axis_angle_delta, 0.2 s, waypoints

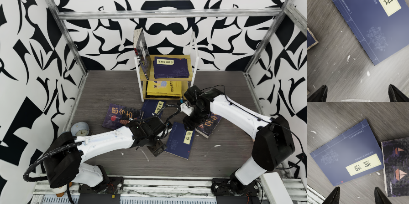R 257 -113 117, 1 16 -99, 64 -76 -12, 46. L 185 52 83, 24 -30 -92, -80 -60 -2, 85. Camera -122 45 873, 57 3 -82, 2 -100 -2

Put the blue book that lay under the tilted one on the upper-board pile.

right position: 1.9 1.6 -0.6; rotation: -0.01 0.32 0.95 12.8; gripper: 5.1
left position: 0.5 -1.8 0.1; rotation: 0.39 -0.42 -0.82 14.6; gripper: 8.6
